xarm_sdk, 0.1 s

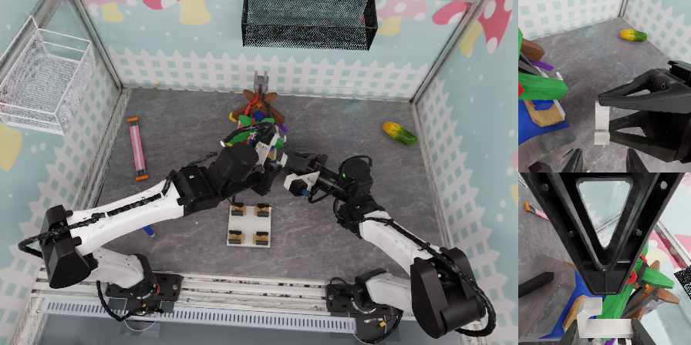R 294 -70 238, 49 87 -6, 49 -22 84, 37. L 262 -31 266, 63 -58 -52, -60 -78 15, 32. Camera -145 -12 944, 49 2 -87, 6 -100 1
right.set_servo_cartesian([293.5, -70.2, 238.1, 94.1, -32.5, 148.2])
right.set_gripper_position(337)
left.set_servo_cartesian([261.6, -30.9, 265.8, 163.4, -57.5, -23.4])
left.set_gripper_position(292)

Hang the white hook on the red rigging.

right.set_servo_cartesian([293.5, -70.2, 237.6, 94.3, -32.6, 148.1])
right.set_gripper_position(0)
left.set_servo_cartesian([271.3, -40.0, 256.5, 164.4, -56.8, -24.8])
left.set_gripper_position(295)
